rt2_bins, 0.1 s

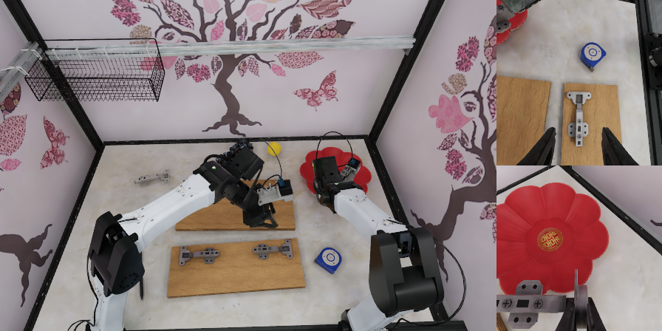R 389 -343 130, 51 -48 -71, -65 -76 3, 11. L 276 -114 189, -9 -64 -76, -99 -3 13, 43. Camera -115 -47 891, 63 -1 -77, -2 -100 -1

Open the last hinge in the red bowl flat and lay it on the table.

0 121 134 129 130 129 136 255 128 127 129 127 128 128 135
